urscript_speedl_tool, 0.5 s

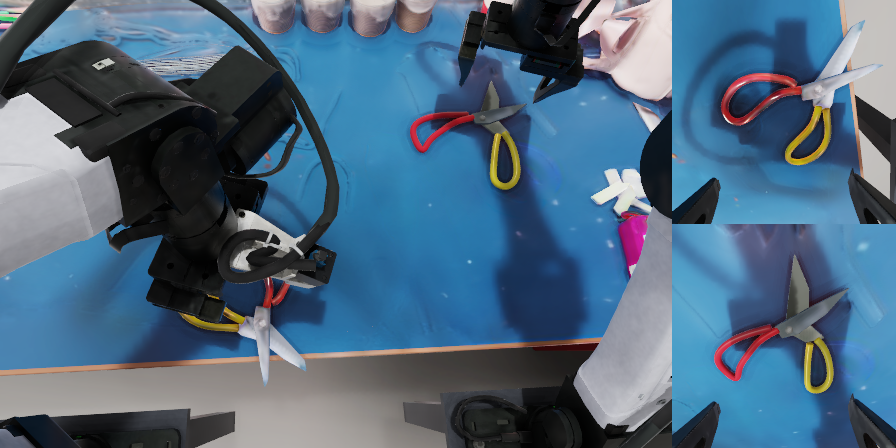R 227 437 375, 1 100 0, 96 -1 -26, 92. L -103 434 135, 0 100 0, -26 0 -97, 92. Camera 543, 3 93 38, 100 -3 0

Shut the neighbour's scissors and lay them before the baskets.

speedl(in_tool([-0.008, 0.002, 0.080, -0.01, 0.00, 0.14]), a=5) # right
rq_move(0) # right
speedl(in_tool([-0.002, 0.007, 0.069, -0.01, 0.00, 0.70]), a=5) # left
rq_move(0) # left
